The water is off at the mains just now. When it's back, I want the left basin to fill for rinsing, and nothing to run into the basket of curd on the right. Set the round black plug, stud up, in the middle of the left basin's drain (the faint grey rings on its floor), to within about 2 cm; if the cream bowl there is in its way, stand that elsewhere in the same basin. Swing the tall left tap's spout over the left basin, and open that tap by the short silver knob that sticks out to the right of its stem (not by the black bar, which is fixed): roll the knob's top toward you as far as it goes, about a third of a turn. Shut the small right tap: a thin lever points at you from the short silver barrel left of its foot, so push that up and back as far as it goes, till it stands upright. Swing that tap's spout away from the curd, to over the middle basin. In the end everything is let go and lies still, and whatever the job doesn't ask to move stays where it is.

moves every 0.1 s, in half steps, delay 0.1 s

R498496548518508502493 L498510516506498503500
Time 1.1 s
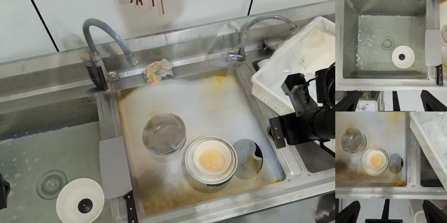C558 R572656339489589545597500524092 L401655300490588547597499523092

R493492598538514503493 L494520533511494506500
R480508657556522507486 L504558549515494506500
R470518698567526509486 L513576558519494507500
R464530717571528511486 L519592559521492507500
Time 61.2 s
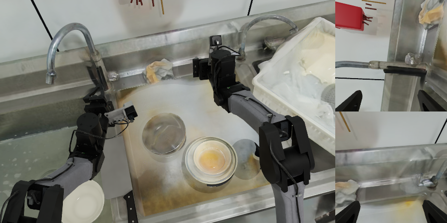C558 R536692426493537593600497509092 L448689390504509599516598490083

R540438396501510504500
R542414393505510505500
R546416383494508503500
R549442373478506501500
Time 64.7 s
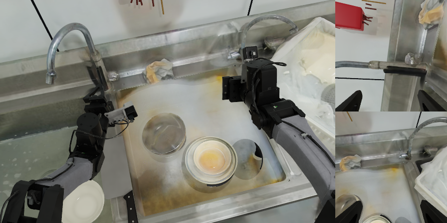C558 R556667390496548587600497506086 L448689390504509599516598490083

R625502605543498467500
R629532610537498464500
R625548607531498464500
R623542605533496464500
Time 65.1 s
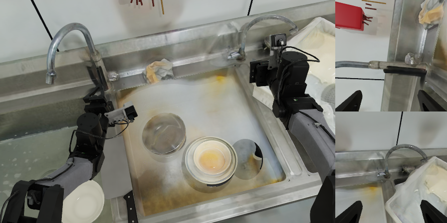C558 R581666406506531595599484499086 L448689390504509599516598490083

R624536603533498464500
R627522605535498464500
R607514611532500470500
R584518612525498475500
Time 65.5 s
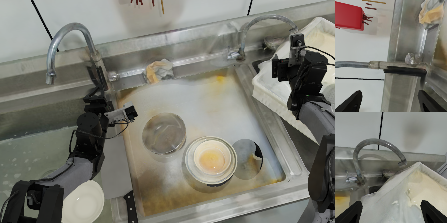C558 R604674421514521597596472492086 L448689390504509599516598490083

R547526603514496484500
R522538594503496490500
R507544586499496494500
R503556585495496495500
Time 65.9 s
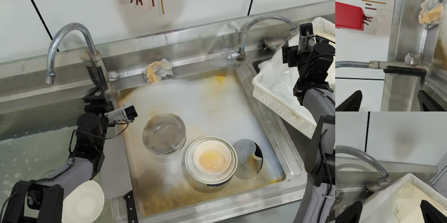C558 R612672436515511598594469489086 L448689390504509599516598490083

R499572585490496497500
R495584586486496496500
R493580572486496496500
R489570557490496497500
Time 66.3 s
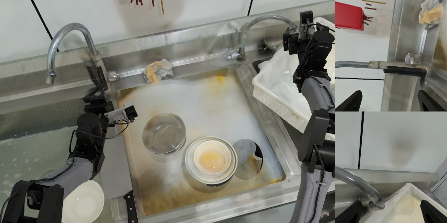C558 R615672449516508598594468487086 L448689390504509599516598490083

R483568534488496496500
R481566522488496496500
R480564516488496496500
R482564514490496497500
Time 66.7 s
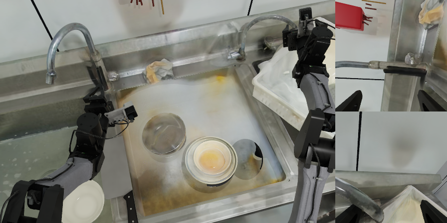C558 R615673451516509598594468488086 L448689390504509599516598490083

R482562514490498497500
R482560514490498497500
R482562514490496497500
R482562514490496497500
R484560514492498497500
R484560514492498497500
R484560514492498497500
R482560514492496497500
R484560514492496497500
R486556514492498497500
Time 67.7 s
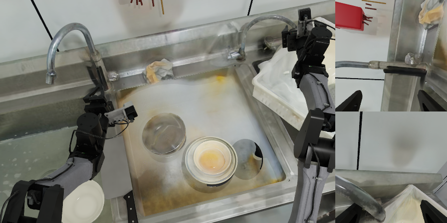C558 R615675451515510598594468489086 L448689390504509599516598490083

R489546511494498497500
R489540511495498495500
R489536509495498495500
R489536509495498495500
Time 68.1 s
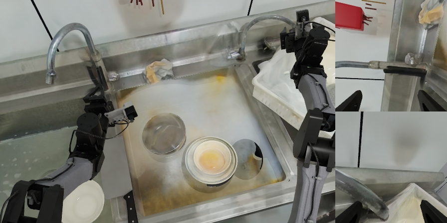C558 R614676451515510598594468489086 L448689390504509599516598490083

R491536509
R489536509
R489536509
R491536509
R489536509
R489536509
R489536509
R487540510496498497495
R484542512496498497495
R480546512496498497494
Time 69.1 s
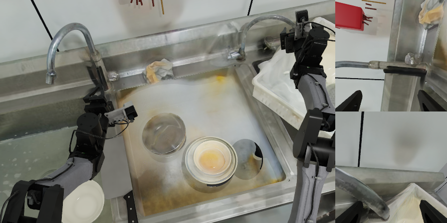C558 R613678452514511598594467490081 L448689390504509599516598490083

R478546511499500496494
R479544509499500496494
R481546508498500498494
R489546505498502498494
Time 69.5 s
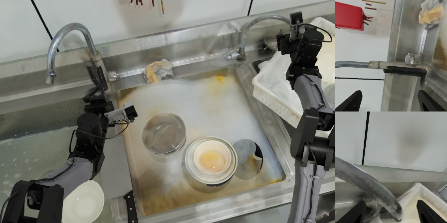C558 R610679453512511599594467492073 L448689390504509599516598490083

R497546504496502497494
R504548503496504497494
R504548503496504497494
R504548503496504497494
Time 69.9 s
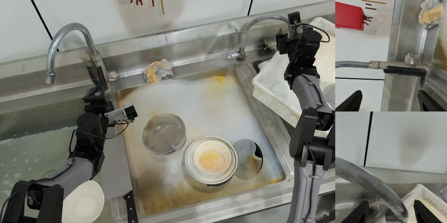C558 R609679453512511599594467492064 L448689390504509599516598490083

R504548503496504497494
R504548503496504499494
R504548501496504499494
R504548501494504499494
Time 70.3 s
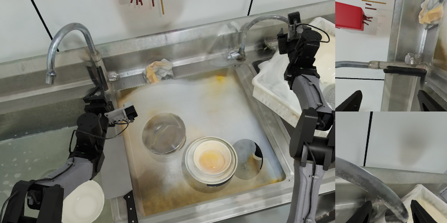C558 R609679453512511599594467492054 L448689390504509599516598490083

R504548501494504499494
R504546503496504499494
R504546503496504499494
R504546503494504499494
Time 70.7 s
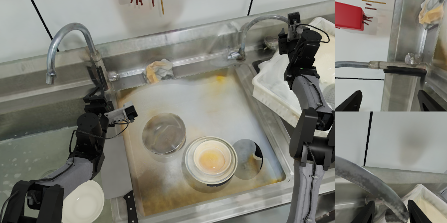C558 R609679453512511599594467492047 L448689390504509599516598490083

R504546501494504499494
R504546501496504499494
R502546502494502499494
R500546502494500499494
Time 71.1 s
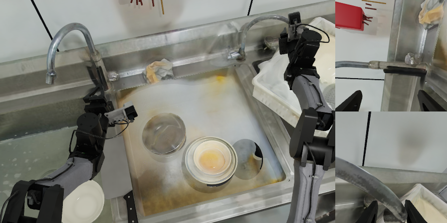C558 R610679453514510598594466490038 L448689390504509599516598490083

R498548502494500499494
R498548502494500499494
R496548503494498499494
R494550503494498499494
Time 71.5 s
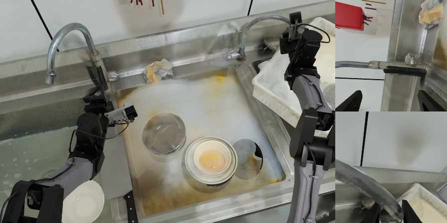C558 R611679453515510598593466489031 L448689390504509599516598490083

R492550503494498499494
R492550503494498499495
R492550503494498499495
R490544497494498499507
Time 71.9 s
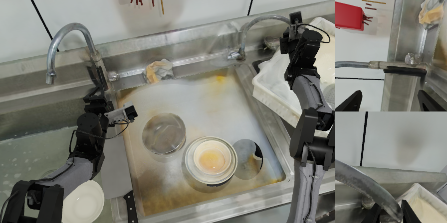C558 R611679453515510598593466489031 L448689390504509599516598490083

R489540492494498499500
R487530478492498499500
R485522464488498500500
R480516451483498504500
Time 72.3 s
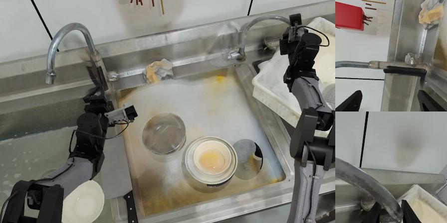C558 R610679451515506599593466488031 L448689390504509599516598490083

R475510444481496506500
R468506437482496512500
R458502432484494516500
R449504429485494520500
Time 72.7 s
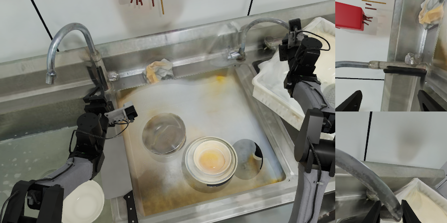C558 R607680443515513598594467490030 L448689390504509599516598490083

R441504428487492524500
R429508438486492530540
R418510447487490535540
R410508464487490537540
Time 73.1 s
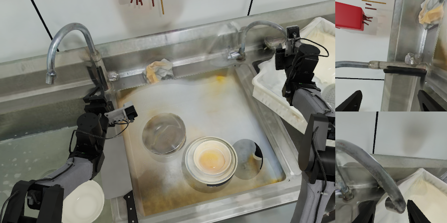C558 R599683434511521597597477494069 L448689390504509599516598490083

R413498470491490537523
R402500477489488537514
R394504476489486537500
R375510470484482528500
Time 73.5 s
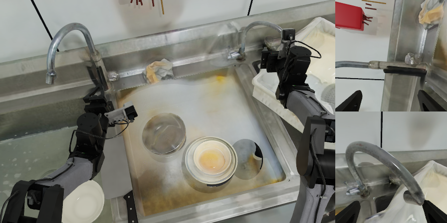C558 R595682432511524596599490491092 L448689390504509599516598490083

R352518462483474522500
R328522455480470516500
R308526455480466514500
R287530464482464512500
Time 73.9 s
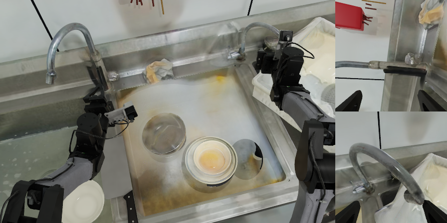C558 R590683427518529594598493484092 L449689390504509599516598490083

R266532471486460512500
R246536487488454515500
R222540500490446517500
R201540517492438517500
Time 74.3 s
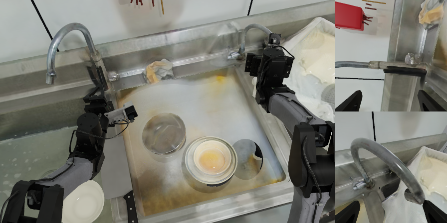C558 R583684423533531589594490468092 L449689390504509599516598490083

R186542538493428519500
R187536550499416522500
R176532554502402529500
R179522537506388533500
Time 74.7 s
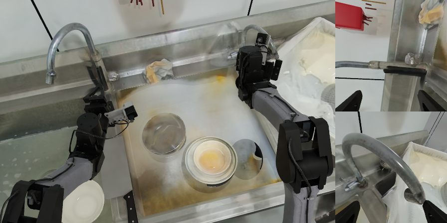C558 R581685423553531579585481451092 L449689390504509599516598490083

R180512523507380535500
R187500487507374537500
R197490456507372537500
R206488419503372539500
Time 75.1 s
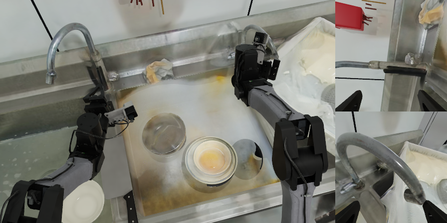C558 R581685423556531577583480448092 L449689390504509599516598490083

R217486382497372538500
R229484337483372540500
R241480293468370544500
R254458256458370547500
R269436218449370548500
R273410212453368548500
R278386207457368549500
R278386207457368549500
R278386207457368549500
R278386207457368549500
R278386207457368549500
R278386207457368549500
R278386207457368549500
R278386207457368549500
R278386207457368549500
R376430304476412547500
R473474402494454544500
R486478424497452540500
R546470500509480525500
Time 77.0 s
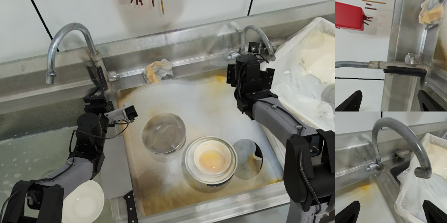C558 R569681412528540587596493473092 L449689390504509599516598490083

R565506509502468512500
R550502504505446509500
R540486503509430505500
R538462505516422504500
